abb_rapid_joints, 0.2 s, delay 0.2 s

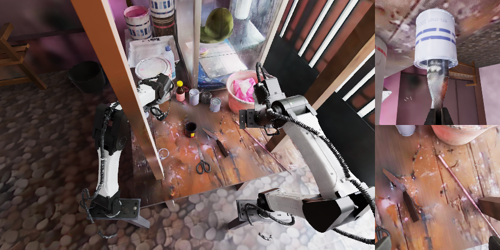R joints 17 72 80 -71 9 14, 278 -252 246, 47 -2 -88, 0 -100 2, 93. L joints -23 125 106 -59 -45 109, 473 236 123, 42 59 -69, -81 59 1, 6. Camera -129 -5 826, 56 1 -83, 1 -100 -1
T_ROB_R: MoveAbsJ [16.8,72.0,79.8,-70.8,8.7,14.3], vmax, fine, tool0;
T_ROB_R: g_MoveTo 92.9;
T_ROB_L: MoveAbsJ [-23.0,124.7,106.0,-58.6,-44.7,108.6], vmax, fine, tool0;
T_ROB_L: g_MoveTo 6.4;

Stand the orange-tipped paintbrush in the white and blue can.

T_ROB_R: g_MoveTo 94.0;
T_ROB_L: MoveAbsJ [-23.1,124.5,105.0,-57.2,-45.3,108.5], vmax, fine, tool0;
T_ROB_L: g_MoveTo 0.5;
